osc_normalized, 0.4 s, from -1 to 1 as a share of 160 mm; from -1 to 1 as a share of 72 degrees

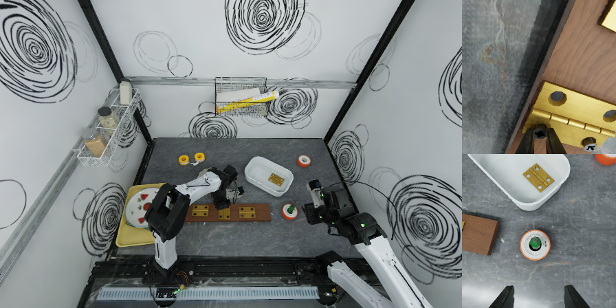R 199 -249 195, 59 13 -80, 22 -97 0, 45. L 271 105 48, 0 -1 -100, -92 -38 0, 12. Camera -122 74 900, 64 -2 -77, 0 -100 2

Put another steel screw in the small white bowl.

[0.000, 0.000, 0.000, 0.000, 0.000, 0.000, -0.01, -0.004, -0.003, 0.065, 0.009, 0.000, 0.232, 0.77]
